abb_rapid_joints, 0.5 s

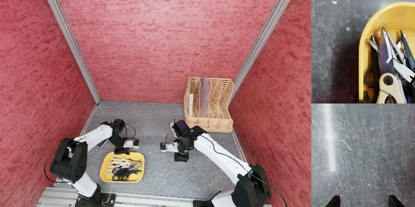R joints 35 87 71 -67 -12 -54, 217 -113 136, 0 24 -97, 100 0 0, 56. L joints -13 96 61 -59 25 74, 241 177 59, -17 -40 -90, -98 -3 20, 4. Camera -86 -17 862, 69 5 -72, 7 -100 0
T_ROB_R: MoveAbsJ [34.6,86.6,71.1,-66.8,-11.6,-54.4], vmax, fine, tool0;
T_ROB_R: g_MoveTo 56.5;
T_ROB_L: MoveAbsJ [-12.8,95.6,60.5,-59.2,25.5,74.0], vmax, fine, tool0;
T_ROB_L: g_MoveTo 4.5;

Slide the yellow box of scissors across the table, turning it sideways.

T_ROB_R: MoveAbsJ [34.6,86.8,71.1,-67.0,-11.6,-54.6], vmax, fine, tool0;
T_ROB_R: g_MoveTo 56.3;
T_ROB_L: MoveAbsJ [-13.4,95.2,59.1,-58.3,26.6,73.9], vmax, fine, tool0;
T_ROB_L: g_MoveTo 29.8;
